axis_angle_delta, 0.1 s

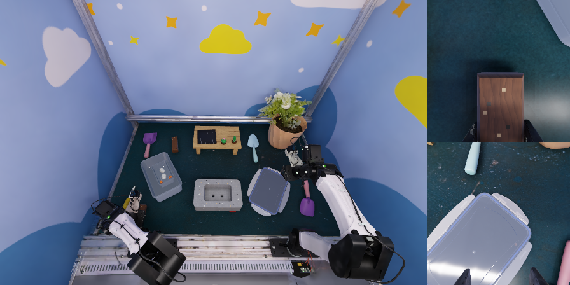R 287 -302 163, 49 8 -87, 17 -99 1, 48. L 127 389 26, 41 -2 -91, -3 -100 1, 35. Camera -121 65 880, 63 -2 -78, -1 -100 2

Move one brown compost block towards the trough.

right position: 0.0 0.0 0.0; gripper: 4.8
left position: 0.0 0.1 0.4; gripper: 3.0
